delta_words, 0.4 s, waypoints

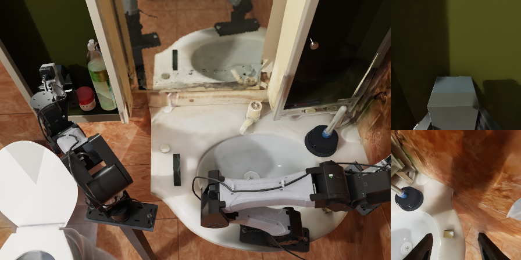R 419 800 309, 62 67 40, 54 0 -84, 58. L -402 820 649, -16 11 98, 99 1 16, 44. Camera 1051, 0 87 50, 100 0 0

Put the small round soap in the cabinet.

R right 0 tipaway 0 close 1 L right 22 down 1 near 85 tipnear 4 cw 3 tipleft 2 open 1
